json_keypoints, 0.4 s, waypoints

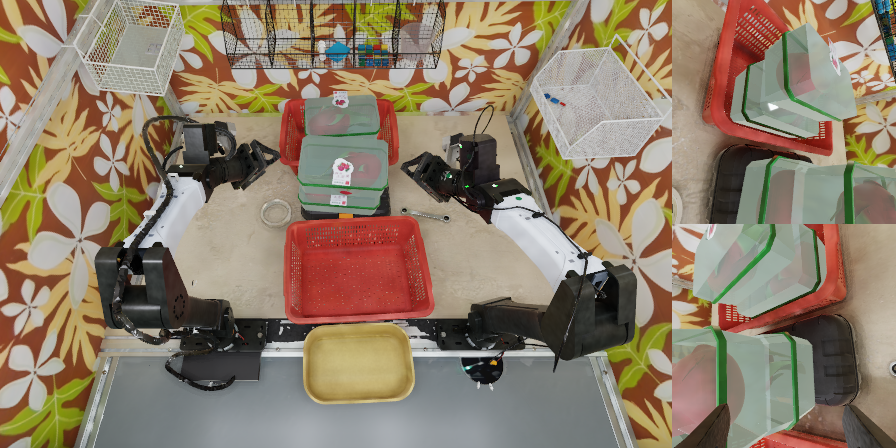R 333 -152 204, 61 56 -56, -7 -67 -74, 70. L 367 199 211, 58 -62 -53, 2 -64 77, 70. Camera -185 27 887, 49 1 -87, 0 -100 -1
{"right": {"points": [260.6, -219.5, 272.1, 336.4, -122.2, 237.5, 330.3, -182.2, 171.4]}, "left": {"points": [297.1, 272.8, 275.4, 367.6, 170.0, 245.6, 365.5, 227.6, 176.9]}}

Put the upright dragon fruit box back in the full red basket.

{"right": {"points": [246.6, -198.0, 277.8, 331.2, -101.7, 271.6, 329.8, -148.2, 193.7]}, "left": {"points": [285.6, 246.8, 290.4, 355.2, 139.1, 288.8, 363.8, 183.7, 210.6]}}
